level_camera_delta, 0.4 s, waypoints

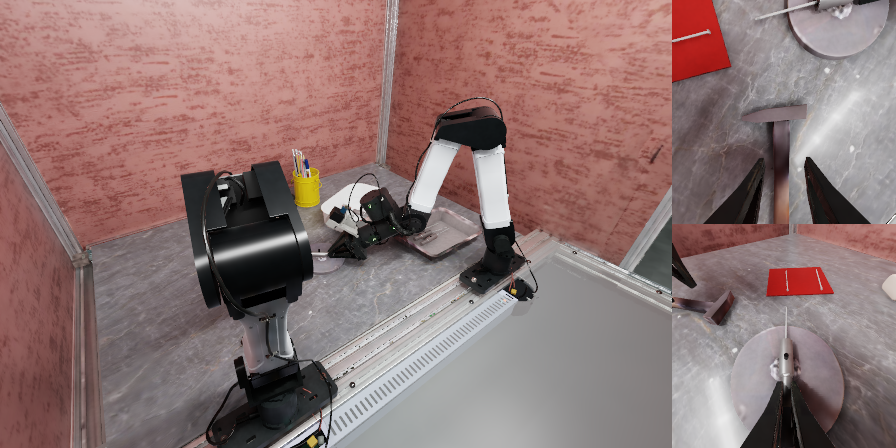R -10 538 674, -85 53 1, 1 1 100, 11. L -153 513 507, 11 92 38, 97 -2 -23, 43. Camera 561, 0 55 84, 100 0 0

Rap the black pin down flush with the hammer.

R499499501500500500489 L498499503502499501501
